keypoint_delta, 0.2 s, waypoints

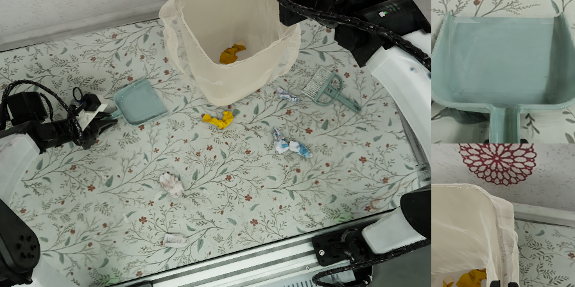R 133 463 410, -39 56 73, 89 5 44, 3. L -281 715 220, 65 62 44, 56 -1 -83, 16. Camera 741, 1 98 21, 100 -1 0

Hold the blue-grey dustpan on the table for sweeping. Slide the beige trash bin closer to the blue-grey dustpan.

R498499501508510496500510491 L501470480489501515507501488
